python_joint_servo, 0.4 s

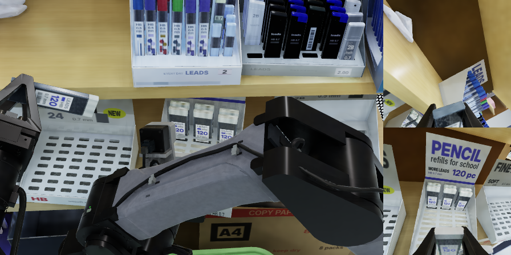R joints 82 125 89 -83 78 109, 210 14 132, 95 -24 -20, -21 -96 20, 32. L joints -83 21 12 43 -70 -33, 179 198 303, 97 -15 19, -24 -39 89, 32. Camera -251 9 717, 67 -1 -74, -1 -100 1
right.servo_j([1.427, 2.184, 1.557, -1.448, 1.360, 1.902])
right.gripper.move(0.032)
left.servo_j([-1.451, 0.360, 0.210, 0.749, -1.230, -0.574])
left.gripper.move(0.032)

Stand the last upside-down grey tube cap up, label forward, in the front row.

right.servo_j([1.412, 2.148, 1.486, -1.289, 1.375, 1.776])
right.gripper.move(0.028)
left.gripper.move(0.028)
